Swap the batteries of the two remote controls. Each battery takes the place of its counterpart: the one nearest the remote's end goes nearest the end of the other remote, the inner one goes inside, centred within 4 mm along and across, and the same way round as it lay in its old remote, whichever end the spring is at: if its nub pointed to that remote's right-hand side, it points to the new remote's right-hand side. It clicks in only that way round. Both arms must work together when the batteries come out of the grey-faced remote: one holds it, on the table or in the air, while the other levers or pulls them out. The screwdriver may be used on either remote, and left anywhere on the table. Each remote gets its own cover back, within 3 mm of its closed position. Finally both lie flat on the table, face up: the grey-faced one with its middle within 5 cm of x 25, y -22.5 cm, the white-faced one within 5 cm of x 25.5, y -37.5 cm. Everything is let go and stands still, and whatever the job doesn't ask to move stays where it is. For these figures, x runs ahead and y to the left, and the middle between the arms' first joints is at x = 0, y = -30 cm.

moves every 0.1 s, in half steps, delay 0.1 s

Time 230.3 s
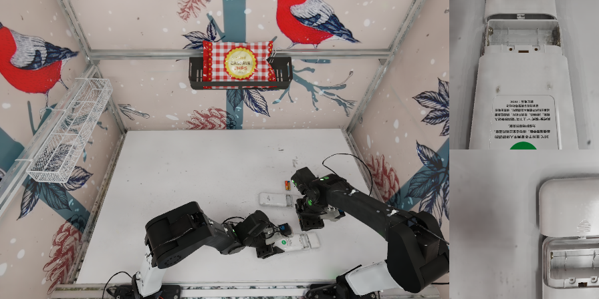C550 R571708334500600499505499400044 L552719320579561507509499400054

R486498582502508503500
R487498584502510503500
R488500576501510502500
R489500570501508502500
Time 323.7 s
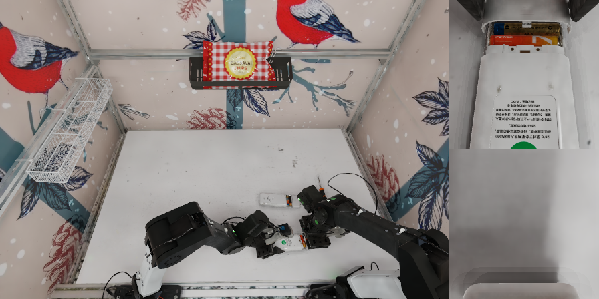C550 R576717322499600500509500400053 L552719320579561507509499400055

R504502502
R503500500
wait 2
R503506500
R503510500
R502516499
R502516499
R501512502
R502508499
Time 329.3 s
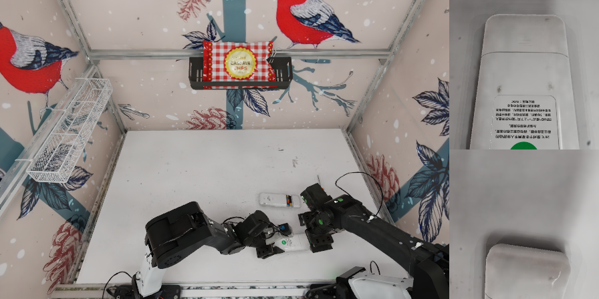C550 R574709322493600506524508403079 L552719320579561507510499400055

R498462507507478509500
R493466511509478508500
R492470516513480507500
R489468519516478508500
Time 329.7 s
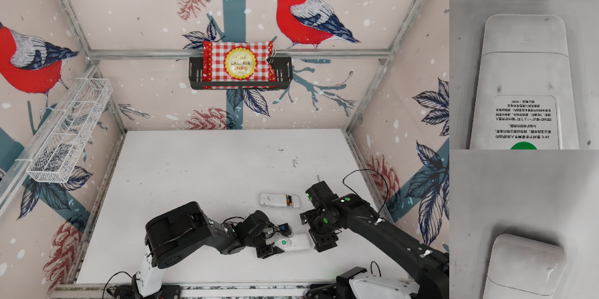C550 R575706322491599507532510406079 L552719320579561507510499400055

R489468521519478508500
R489468524519478508500
R489472524515484506500
R489476521512490506500
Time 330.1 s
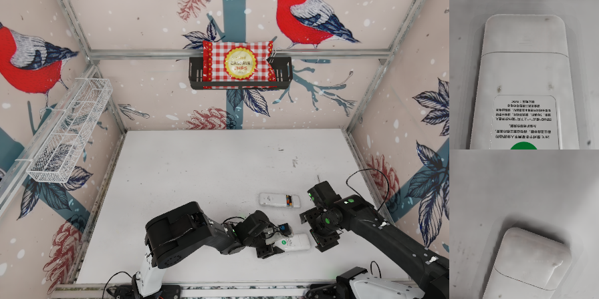C550 R574704323489599511541514410079 L552719320579561507510499400055

R491478517509494505500
R491480515508494507500
R491480515508496507500
R490480516508496507500
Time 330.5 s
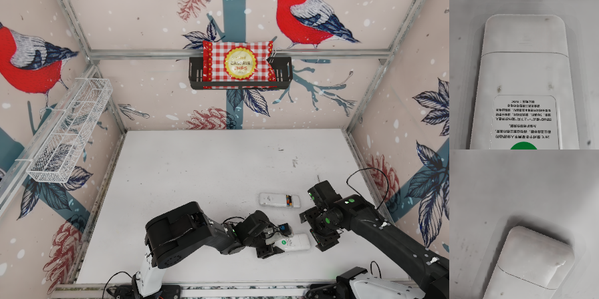C550 R574704323489599511542515411079 L552719320579561507510499400055

R492480516508498507500
R492480516508498507500
R492480516508498507500
R491480515508496507500
R490480516508498507500
R493484513507498505500
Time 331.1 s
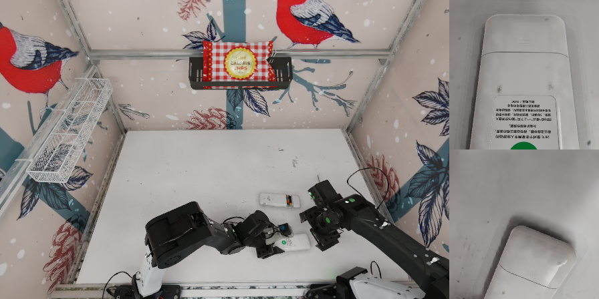C550 R574703324488599512543516411079 L552719320579561507510499400055

R493486511507498505500
R493488511507498505500
R493488511507498505500
R495488509505498503500
R493488511507498505500
R495488509505498503500
R495488509505498503500
R495488509505498503500
R495488509505498503500
R493488511507498505500
R495488509505498503500
R495492507
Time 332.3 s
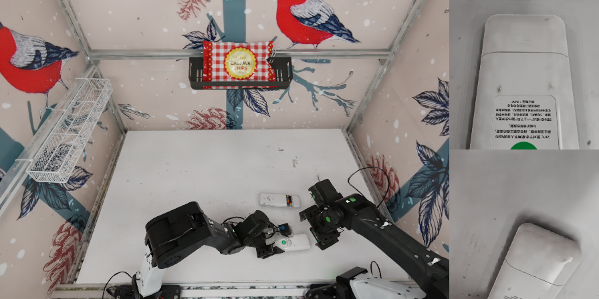C550 R574702324488598513543517411079 L552719320579561507510499400055

R498494507
R497496505
R497496505
R492488516512488503500
R487480526522474503500
R483472536532464502500
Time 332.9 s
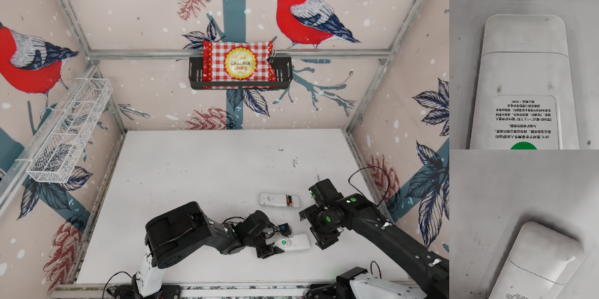C550 R573701325487598516547520414079 L552719320579561507510499400055

R479470542538458503500
R479470545538454503500
R479472545538452503500
R478474543538452500500
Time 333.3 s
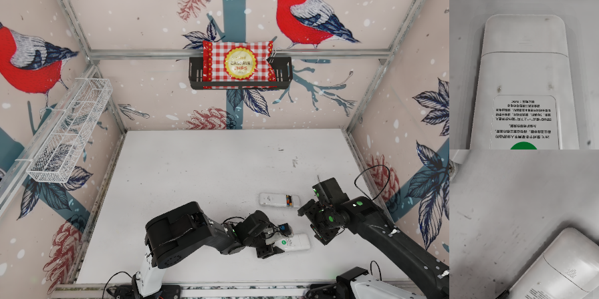C550 R571697329482595527560533427079 L552719320579561507510499400055

R476474544540452502500
R477478541537454501500 L500470500
R478480540535456503500 L500440500
R481486531530464502500 L500430500
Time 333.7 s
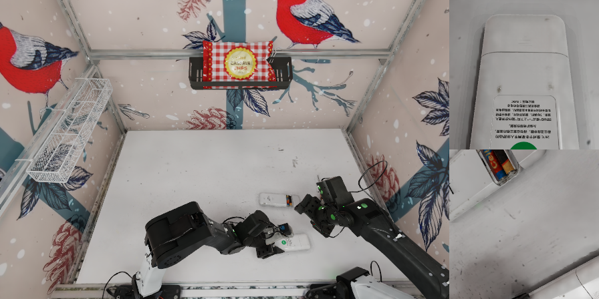C550 R568693335474589538575544451079 L551719319578562506510498400055

R480482533532462502500 L499408511489494496490
R477478536535458503500 L496400521478490492490
R474474541539454505500 L486418524464486490490
R472472542542450505500 L478438530454482490490
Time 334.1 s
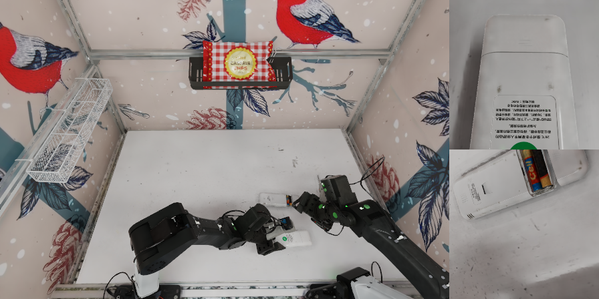C550 R567691338468584543581548467079 L551709320579562505512493401055

R470470542542448505500 L476460527450480491490
R468468543544448504500 L476466521447482491490
R467468542544448504500 L481458521447482488490
R467468542545448505500 L483450524448482485490
